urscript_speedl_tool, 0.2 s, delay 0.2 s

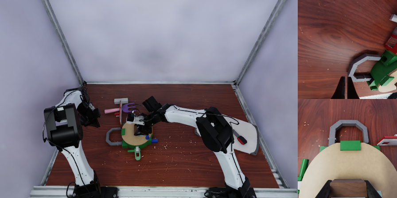R -83 788 464, -70 72 -6, -7 1 100, 46. L -298 785 494, 26 97 -5, 91 -22 35, 5. Camera 862, -1 75 66, 100 2 0

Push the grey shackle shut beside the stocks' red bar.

speedl(in_tool([0.000, 0.000, 0.000, 0.00, 0.00, 0.00]), a=5) # right
rq_move(255) # right
speedl(in_tool([0.000, 0.000, 0.000, 0.00, 0.00, 0.00]), a=5) # left
rq_move(244) # left
